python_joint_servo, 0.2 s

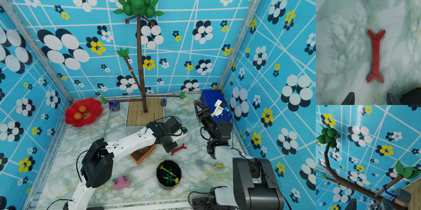R joints -5 81 28 69 -27 77, 398 -266 289, 90 37 24, 34 -24 -91, 29. L joints -57 128 109 -48 4 9, 282 -140 87, 15 -35 -92, -92 -40 0, 36. Camera -65 -43 839, 65 -4 -76, -7 -100 -1
right.servo_j([-0.090, 1.413, 0.493, 1.200, -0.466, 1.341])
right.gripper.move(0.029)
left.servo_j([-0.987, 2.231, 1.901, -0.844, 0.066, 0.165])
left.gripper.move(0.036)

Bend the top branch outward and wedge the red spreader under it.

right.gripper.move(0.030)
left.servo_j([-1.002, 2.278, 1.928, -0.865, 0.059, 0.170])
